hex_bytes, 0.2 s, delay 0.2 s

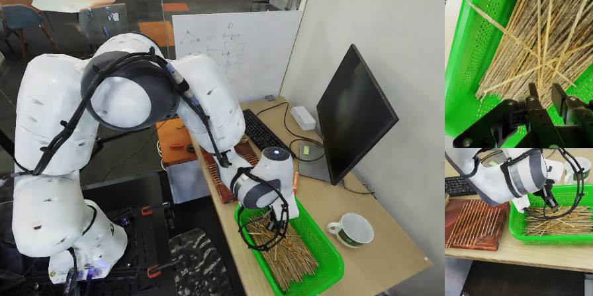R 246 742 300, 23 95 -19, 62 1 79, 24. Camera 875, 4 74 67, 100 -6 0

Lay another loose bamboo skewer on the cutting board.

7D07F18347FD804826BA9
